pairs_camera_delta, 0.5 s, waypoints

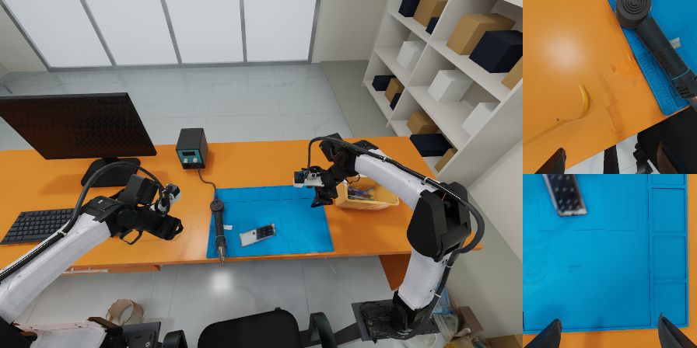R 176 75 806, -40 55 73, -2 -81 59, 73. L -284 160 727, 20 32 93, 91 30 -30, 67. Camera 806, -1 -65 -76

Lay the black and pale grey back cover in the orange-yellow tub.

R: position x=-71 y=+35 z=-5 rotation rx=-1.2 ry=-3.0 rz=-5.5 grip=+1 | L: position x=-8 y=-3 z=-7 rotation rx=+1.4 ry=-0.4 rz=+0.5 grip=+1
